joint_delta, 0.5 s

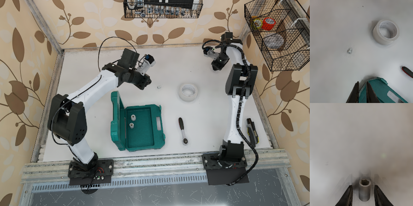R joints -9 149 133 -61 0 -55, 551 -389 20, 24 -2 -97, 70 -69 19, 30. L joints -31 99 79 -34 19 8, 356 27 176, 32 -57 -76, -74 -65 17, 13. Camera -175 31 917, 49 -3 -87, -6 -100 0

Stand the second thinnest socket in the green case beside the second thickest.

R499506505501498499499 L530355473379494408499
